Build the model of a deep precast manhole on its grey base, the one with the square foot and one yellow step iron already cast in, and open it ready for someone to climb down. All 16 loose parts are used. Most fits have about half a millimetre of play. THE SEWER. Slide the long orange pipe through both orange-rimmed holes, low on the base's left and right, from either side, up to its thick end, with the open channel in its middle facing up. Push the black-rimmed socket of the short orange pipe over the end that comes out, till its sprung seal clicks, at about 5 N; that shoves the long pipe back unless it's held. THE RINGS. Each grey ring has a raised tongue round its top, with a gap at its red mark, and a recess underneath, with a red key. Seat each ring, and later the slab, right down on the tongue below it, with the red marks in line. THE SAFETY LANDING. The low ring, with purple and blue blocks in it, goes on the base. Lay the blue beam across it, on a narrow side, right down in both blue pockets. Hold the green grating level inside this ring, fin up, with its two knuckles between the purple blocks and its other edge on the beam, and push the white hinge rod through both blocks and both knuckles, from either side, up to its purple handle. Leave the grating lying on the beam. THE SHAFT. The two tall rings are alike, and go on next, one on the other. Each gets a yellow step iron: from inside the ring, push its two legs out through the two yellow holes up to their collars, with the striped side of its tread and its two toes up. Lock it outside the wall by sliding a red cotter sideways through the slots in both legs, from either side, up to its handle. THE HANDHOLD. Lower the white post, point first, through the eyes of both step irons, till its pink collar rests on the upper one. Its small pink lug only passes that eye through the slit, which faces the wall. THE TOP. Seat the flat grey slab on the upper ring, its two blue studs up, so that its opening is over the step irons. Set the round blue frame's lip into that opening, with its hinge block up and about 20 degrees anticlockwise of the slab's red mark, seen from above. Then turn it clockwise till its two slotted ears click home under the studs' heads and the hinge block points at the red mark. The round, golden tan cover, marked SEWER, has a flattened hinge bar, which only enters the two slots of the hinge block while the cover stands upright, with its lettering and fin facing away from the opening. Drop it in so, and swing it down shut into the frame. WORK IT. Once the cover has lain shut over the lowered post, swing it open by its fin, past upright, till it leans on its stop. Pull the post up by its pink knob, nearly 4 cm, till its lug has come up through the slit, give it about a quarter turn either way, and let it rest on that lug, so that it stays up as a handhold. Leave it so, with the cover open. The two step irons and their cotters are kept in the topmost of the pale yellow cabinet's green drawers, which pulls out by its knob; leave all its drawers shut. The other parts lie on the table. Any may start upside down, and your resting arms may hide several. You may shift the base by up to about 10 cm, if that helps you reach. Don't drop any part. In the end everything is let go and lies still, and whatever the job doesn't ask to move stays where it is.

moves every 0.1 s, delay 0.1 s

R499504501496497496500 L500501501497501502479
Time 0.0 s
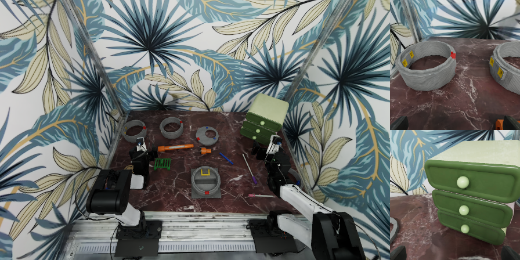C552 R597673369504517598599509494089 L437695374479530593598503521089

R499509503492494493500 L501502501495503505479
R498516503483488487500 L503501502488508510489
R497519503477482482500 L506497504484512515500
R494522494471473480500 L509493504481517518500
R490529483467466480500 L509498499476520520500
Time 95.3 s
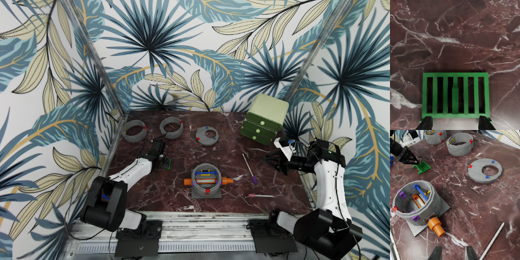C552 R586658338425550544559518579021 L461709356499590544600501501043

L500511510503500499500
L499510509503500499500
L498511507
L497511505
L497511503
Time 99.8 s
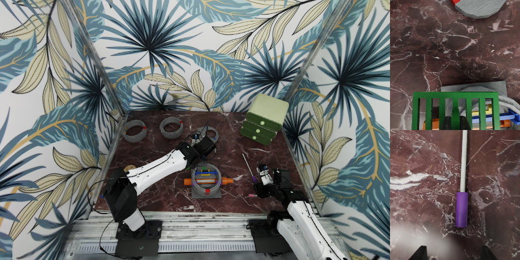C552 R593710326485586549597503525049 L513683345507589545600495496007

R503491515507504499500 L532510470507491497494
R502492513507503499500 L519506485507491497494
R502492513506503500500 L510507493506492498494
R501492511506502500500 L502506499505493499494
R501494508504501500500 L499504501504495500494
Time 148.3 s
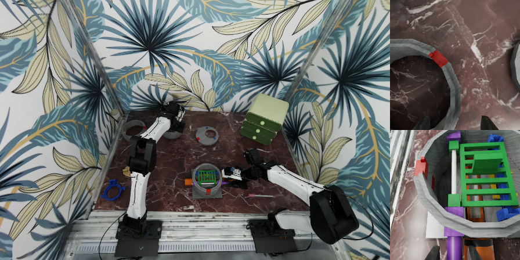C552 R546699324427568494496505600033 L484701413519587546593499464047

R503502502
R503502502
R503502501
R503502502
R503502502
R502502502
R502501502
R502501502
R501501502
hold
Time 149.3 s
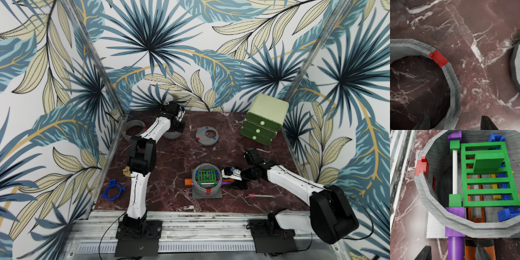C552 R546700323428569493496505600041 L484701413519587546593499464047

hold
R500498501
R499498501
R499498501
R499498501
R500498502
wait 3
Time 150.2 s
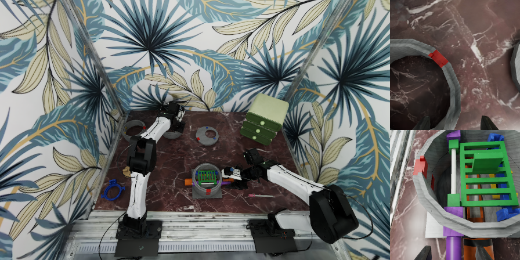C552 R546700324428569494496505600041 L484701413519587546593499464047

hold
R505495500 L503508504
R509491500 L506515508
R509491500 L506516508
R508490498 L506519511
R507491496 L507514513
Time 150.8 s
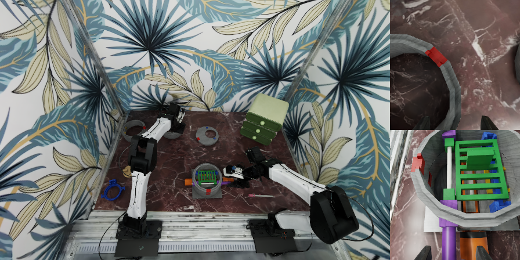C552 R549698325429570495497504600041 L484705413518588544593499464047

R506491496 L508509516
R505491496 L508506516503500499500
R502493495 L507501514503500499500
R503492496 L507500511503500499500
R503491496 L506499509
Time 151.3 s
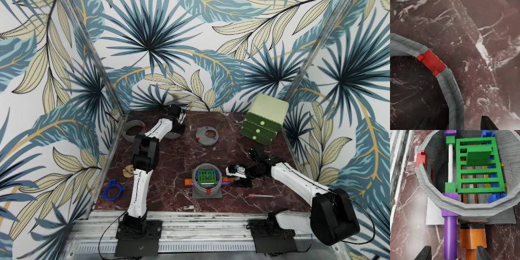C552 R552696325430571494497504600041 L485710415518588543593499464047

R504489497 L506500509
R504489497500499503500 L506501509
R503490496500499503500 L506501509
R501493495499499503500 L506500508
R499494495499499503500 L506499508
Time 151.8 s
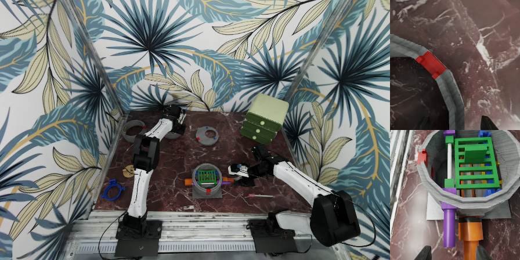C552 R554694326430571495497504600041 L485711415518588543593499464047

R498495496499499503500 L506498509503500499500
R498495497 L506498508503500499500
R498495497 L505498507
R498495497 L503499504
R498496498 L501499502
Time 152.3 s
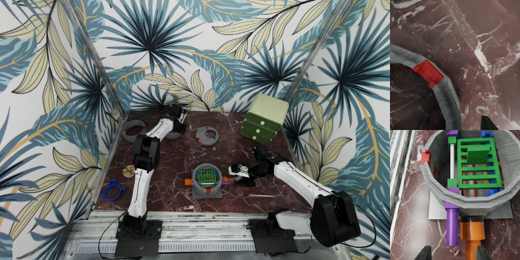C552 R554694325429570494496504600041 L486711417519587545593499464047

R498497499
hold
hold
hold
hold
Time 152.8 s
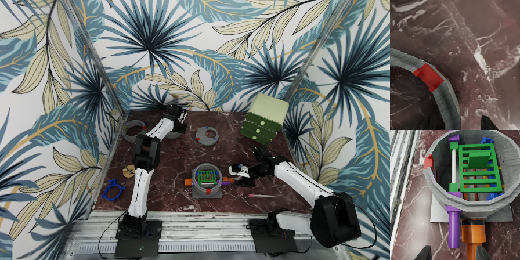C552 R554693324428569494496504600041 L486710418519587546593499464047

hold
L500501499500500500460
L500501499500500500460
L500501499500500500473
L499502498499501500486
L499502498499501501486
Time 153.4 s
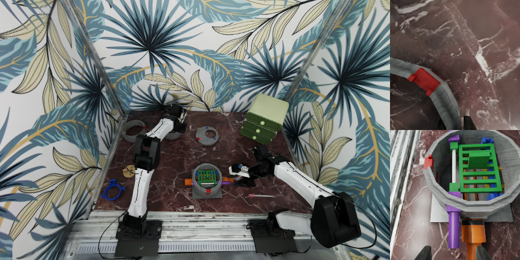C552 R554692324428569494496504600041 L486710418518587547594499465015

L500502498499501500486
L499502498
L500502498
L500501498
L499501498
L499501498
L500502498
L500502498
L500501498
L500501498
L500502498
L500502498
L500501498
L500501498
L500501498
L500501498
L500501498
L500501498
hold
R504498510500505496506 L500495497499501501490
R507496520500509492506 L501488495499502501490
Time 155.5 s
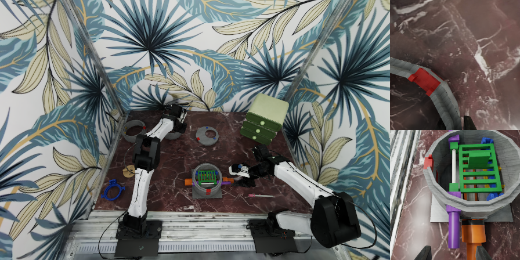C552 R554692325428569494496504600042 L486710418519587546593499464015

R516488544501522484500 L510476483497511503490
R525483561500534478500 L519465471496519505490
R534475572501545477500 L532456454495530507490
R541471575502553478500 L542449443496539508490
R546469572504557482500 L549442434499548506490
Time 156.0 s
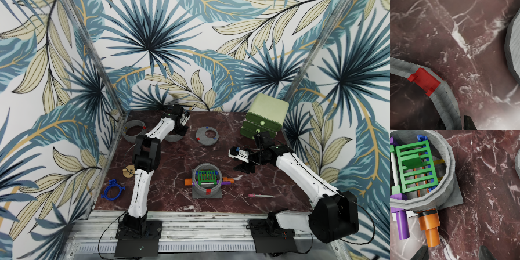C552 R558682345443580519527496596046 L490709408521592533585499448015

R549467570507560486500 L547437431502552504490
R552475569511562491500 L539435428503553501490
R554481571516564495500 L532437428504554499490
R554490568521563500500 L526442428504552497490
R552491566526562503500 L522447428503550496490
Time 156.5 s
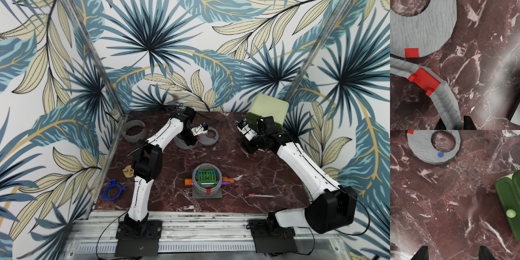C552 R574672370482582554580481556046 L507695378530595506538494407015

R551488560531560507500 L518449425502550494490
R551489552534558510500 L515449423502550492490
R549488542535554512500 L510453420501550489490
R547484534537551513500 L507457418501550487490
R539482525534542511500 L503466420500549485490
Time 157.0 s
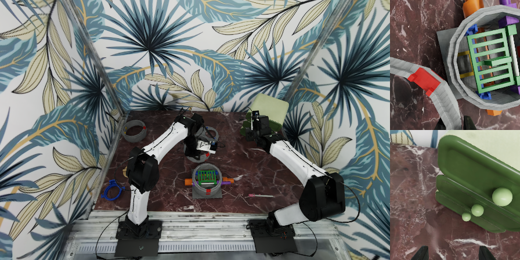C552 R589672388520563575598482489046 L513684348531593481477488403015

R533482517530535509500 L500474422499547483490
R524486510522524506500 L499484436500539483490
R517489506516516504500 L499490450500532484490
R512494503510511502500 L503492470502522486490
R510498502507508500500 L507493484503514487490
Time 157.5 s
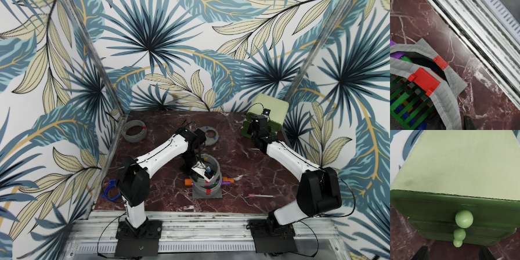C552 R596668393538546580591498458046 L511683321526588460432486428015

R508500501505506499500 L508490493504508489490
R507501501504505499500 L508489496503505491490
R506502500503504499500 L508487497502504493490
R504500500502503500500 L508486497502503493490
R502499500 L508486498502502493490
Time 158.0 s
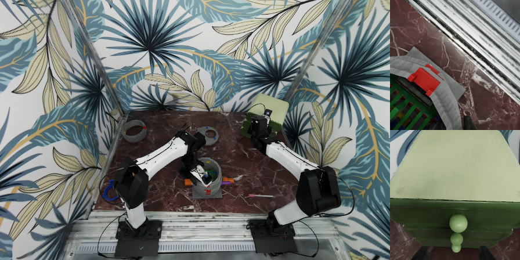C552 R598668394543543580588500453046 L511684318526587458426490434015

L507486498502501494490
L507486499502501494490
L505488500502501495490
L504490502502500496490
L503494503
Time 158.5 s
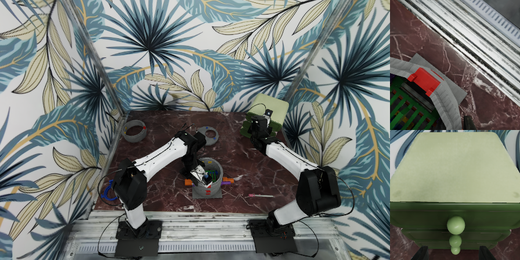C552 R599667394544542580587501451046 L512682317529586458424494435015

L502497502
L501499502
hold
hold
hold
hold
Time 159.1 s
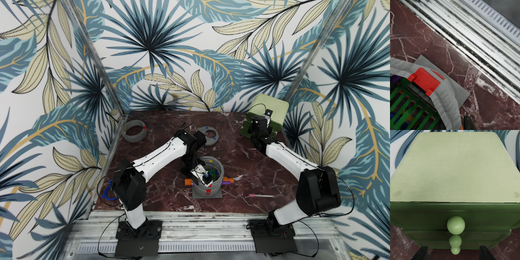C552 R599667394544542580587501451046 L513681318531586459424496435015

hold
L501504500
L502507500501499501490
L502508500
L501510499
L499512498
L498513498
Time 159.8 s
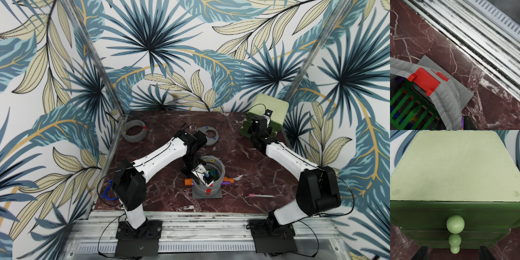C552 R599667393544542579587500452046 L514681318532586461424498435015

L497514498499500503490
L497512498
L497511497499500503490
L497510497499500503490
L497509497499500503490
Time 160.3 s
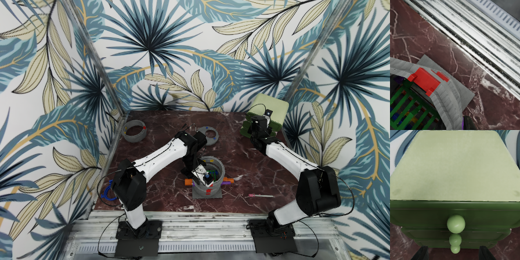C552 R599668394543542579588501452046 L514682318532586461425498434015

L497509497499500503490
L497509497499500503490
L497508498499500503490
L498505500
L498504501
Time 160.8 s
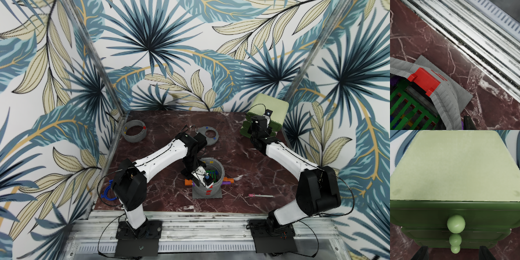C552 R599668394543542579588501452046 L514684317531586460424497435015

L498503501
L498503501
L499502501
L499502500
hold
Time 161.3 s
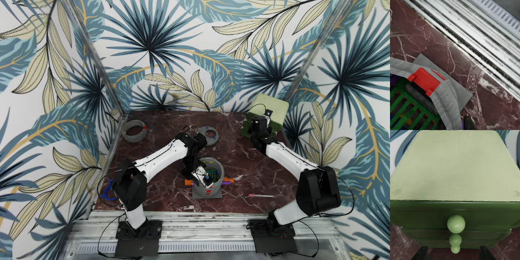C552 R599668394543542579588501452046 L514684318530587460424497435015

hold
hold
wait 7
L500503500
L500505500500499501490
L500506500
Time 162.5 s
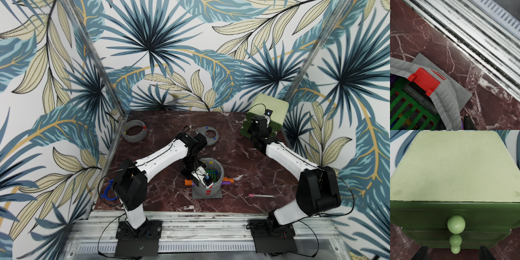C552 R599667394543542580588501452046 L513685317530587460424496435015

L501505501
L502506502
L502508502
L500500500500500500490
hold
hold
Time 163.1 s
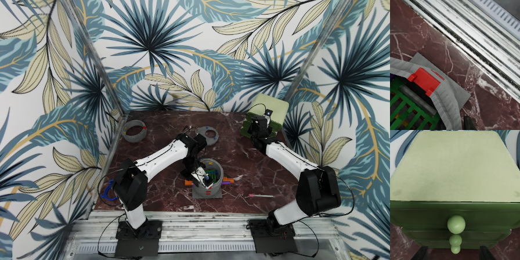C552 R599667394543542580588501452046 L513685317529587459425495434015

hold
L500497500
L500493500
L500490500
L500487500
L501488501
L502490502
L502493502
L502494502
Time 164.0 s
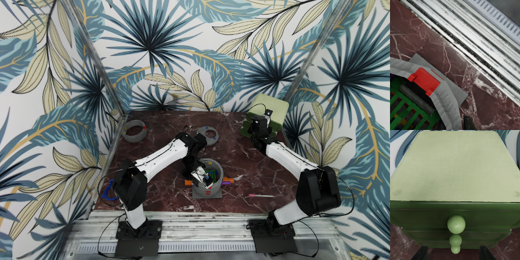C552 R599667394543542580588501452046 L512684317528586458425493434015

L503494503
L503494503
L503495503
L501497501
hold
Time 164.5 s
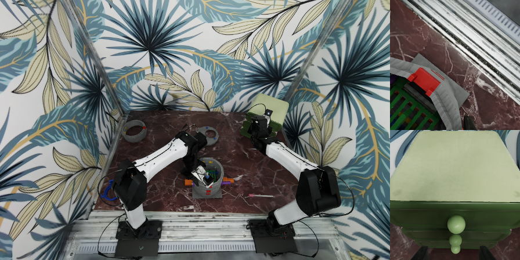C552 R599667394543542580588501452046 L513683317529587459425495434015

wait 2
L501502501
L501505501
L502507501501500499490
L502510502
L502510501
L501509500
L500507500
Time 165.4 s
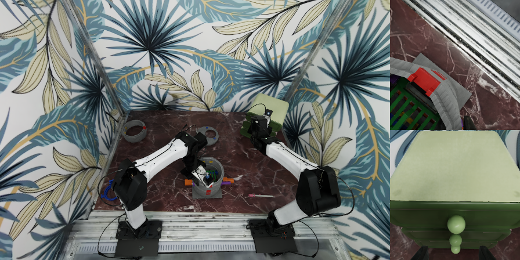C552 R599667394543542580588501452046 L513683318530587460425496434015

L500507499
L499507499
L499505499
L500503500
hold
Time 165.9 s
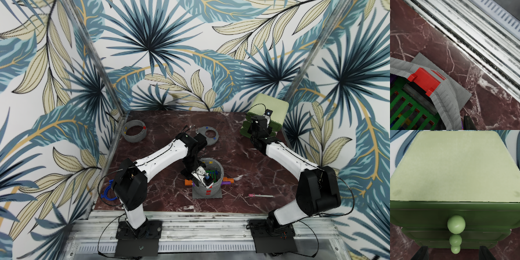C552 R599667394543542580588501452046 L513685318530587460425496434015

hold
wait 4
L500502499
L500503499
L500504500
L501504500
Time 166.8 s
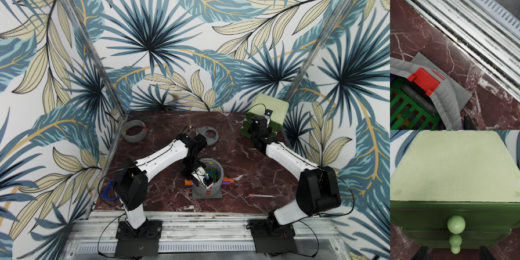C552 R599667394543542580588501452046 L513686318530587460425495434015

L501505501
L501506500
L501506500
L501507500
L500507500
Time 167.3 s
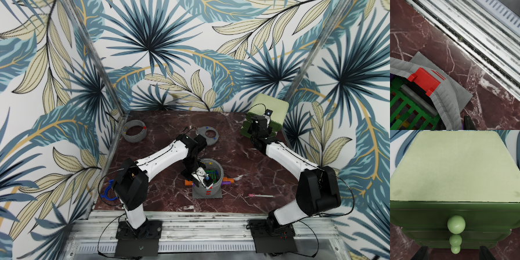C552 R599667394543542580588501452046 L513687318530587460425496434015

L500500500
hold
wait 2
L500500500500500500526
L500500500500500500526
L500500500500500500521
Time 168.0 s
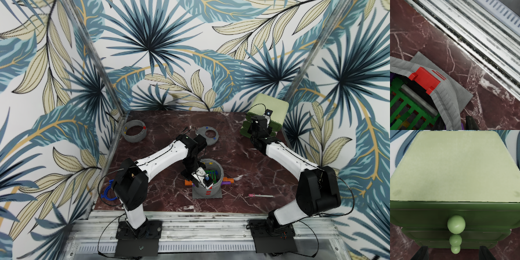C552 R599667394543542580588501452046 L513687318530587460425496434029

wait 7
L498497501
L497494503
L494486506
L493479510500499500500
L486472517499493499500
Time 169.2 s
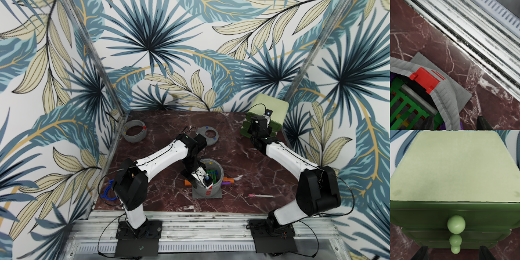C552 R599667394543542580588501452046 L513685318530587460425496434039

L478469521497488498500
L465465525494476495500
L457458526492467491500
L448451525492458487500
L445447520492453485500
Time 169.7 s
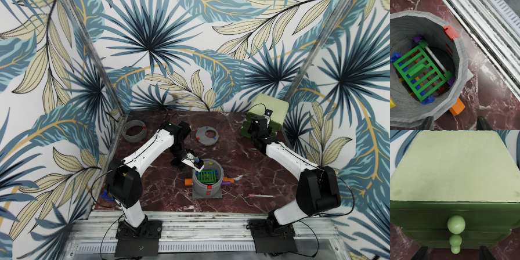C552 R599667394543542580588501452046 L501675331544584468446496416039

L443453513491450482500
L443459509490448480500
L445471505491448478500
L448478503493449476500
L455484501497453476500
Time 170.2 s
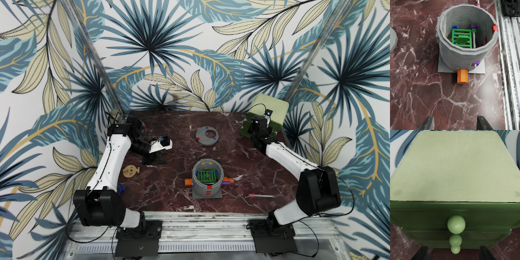C552 R599667394543542580588501452046 L473661337571570504513492401039

L458487502501456477500
L469488502504466481500
L477489503505474485500
L489489504505485490500
L494491504505492494500
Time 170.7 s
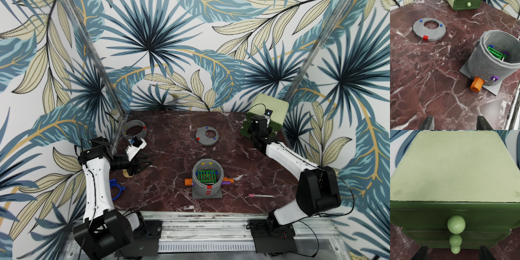C552 R599667394543542580588501452046 L458660335573555540558481421039

L498492504504496496500
L499493503504498497500
L500494502504498498500
L499494501504499499500
L499495501504499499500
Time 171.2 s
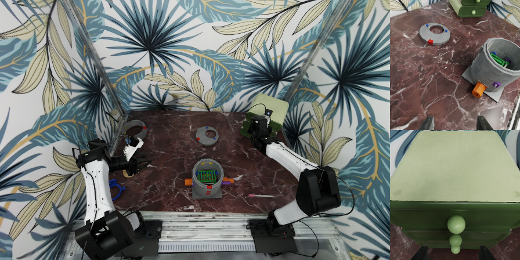C552 R599667394543542580588501452046 L457659336573552544561479423039

L500495501503499499500
L501496500
L500498500
hold
hold
